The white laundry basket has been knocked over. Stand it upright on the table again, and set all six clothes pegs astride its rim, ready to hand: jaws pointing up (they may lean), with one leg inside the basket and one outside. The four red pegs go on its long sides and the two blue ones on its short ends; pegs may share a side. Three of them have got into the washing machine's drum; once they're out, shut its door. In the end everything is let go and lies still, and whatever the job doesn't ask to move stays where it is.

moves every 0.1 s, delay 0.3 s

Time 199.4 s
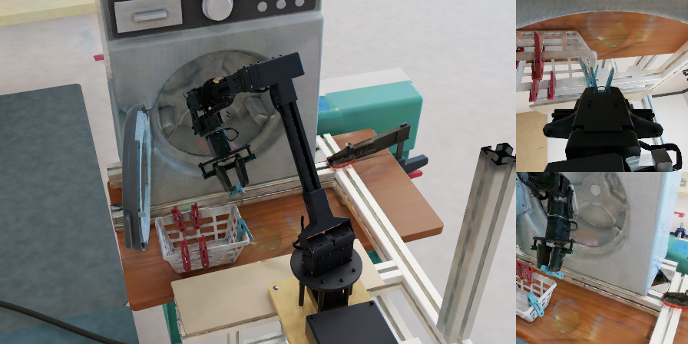C539 R491700480539568438409516461019

R498499493492502499500
R499499492491502498500
R499499493492502498500
R498499496495501499500
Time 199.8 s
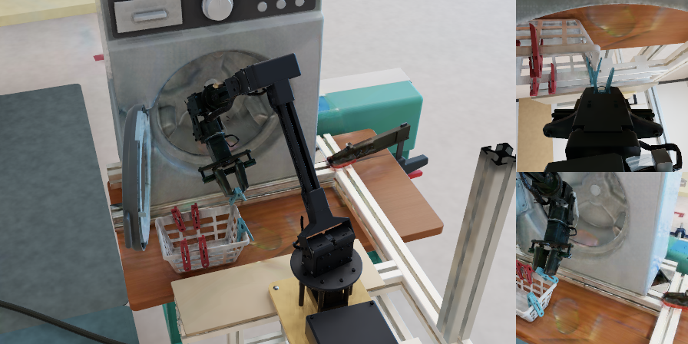C539 R491700477538560430409514462019

R498499499
R498498500
R498498500
R498498500
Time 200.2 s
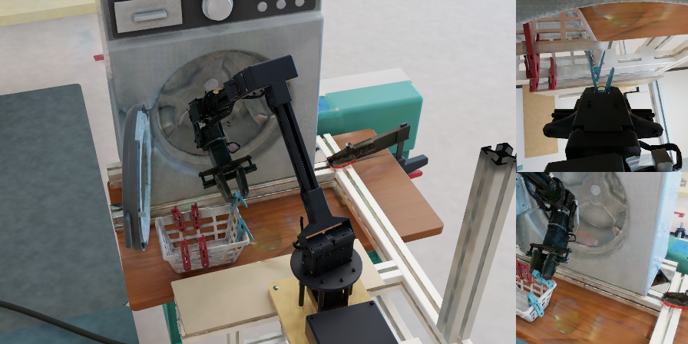C539 R491700475538552424408513463019

R498498499
R499498499
hold
R499510500
R499521501
